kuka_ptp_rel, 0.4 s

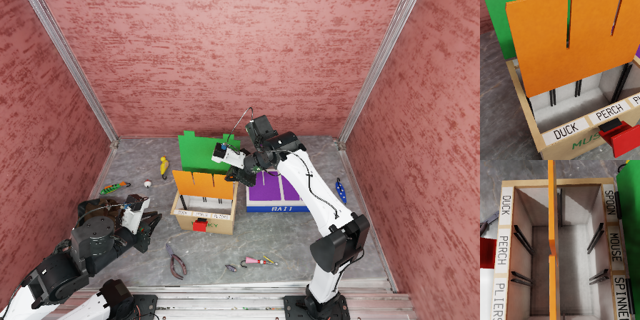R joints 28 101 112 -72 -35 -46, 309 -26 289, 8 68 -73, 99 -11 1, 3. L joints -42 29 46 -42 -11 -5, 184 176 271, 78 -47 -42, -52 -86 0, 11. Camera -117 -56 892, 63 0 -77, 0 -100 1

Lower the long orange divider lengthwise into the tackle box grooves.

R: PTP_REL {A1 -0.16, A2 0.14, A3 -0.17, A4 0.06, A5 -0.27, A6 -0.15}
R: GRIP(0.0)
L: GRIP(11.0)
